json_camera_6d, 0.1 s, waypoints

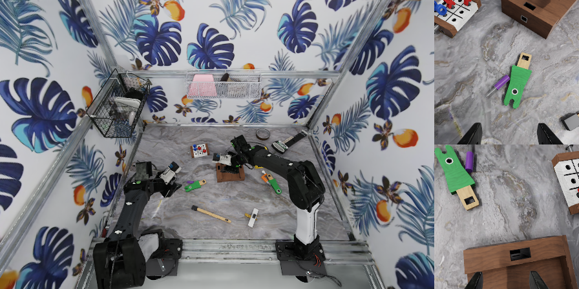R 31 118 948, -59 37 72, 6 -87 50, 42. L -194 179 854, 51 7 86, 69 56 -45, 50. Camera 907, 0 -63 -78
{"right": {"position": [0.031, 0.118, 0.948], "rotation": [-0.803, -0.334, -0.493, 0.056, -0.867, 0.496], "gripper": 0.042}, "left": {"position": [-0.194, 0.179, 0.854], "rotation": [0.511, -0.826, -0.239, 0.694, 0.560, -0.452], "gripper": 0.050}}

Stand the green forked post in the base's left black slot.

{"right": {"position": [-0.024, 0.147, 0.944], "rotation": [-0.810, -0.129, -0.572, -0.280, -0.771, 0.572], "gripper": 0.042}, "left": {"position": [-0.194, 0.178, 0.854], "rotation": [0.510, -0.827, -0.237, 0.694, 0.559, -0.454], "gripper": 0.050}}
